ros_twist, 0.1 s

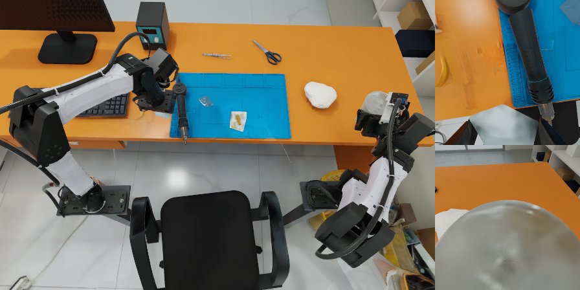R 231 -503 148, 89 -17 -43, -17 -98 2, 81. L 284 181 117, 21 -6 -98, -19 -98 2, 63. Camera -185 15 841, 42 -2 -91, -2 -100 1

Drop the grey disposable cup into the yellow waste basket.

right_twist: {linear: {x: -0.080, y: -0.124, z: -0.002}, angular: {x: -0.02, y: 0.02, z: -0.46}}
right_gripper: {position: 0.081}
left_twist: {linear: {x: 0.014, y: -0.142, z: -0.015}, angular: {x: -0.01, y: 0.01, z: -0.10}}
left_gripper: {position: 0.023}
